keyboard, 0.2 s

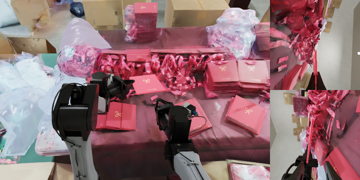R 98 589 431, -19 29 94, 16 95 -27, 38. L -14 616 582, 75 17 64, 1 -97 26, 4. Camera 749, 0 76 65, 100 0 0

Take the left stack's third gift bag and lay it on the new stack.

R> a3 r6 w9 i1 L> a1 r2 x4
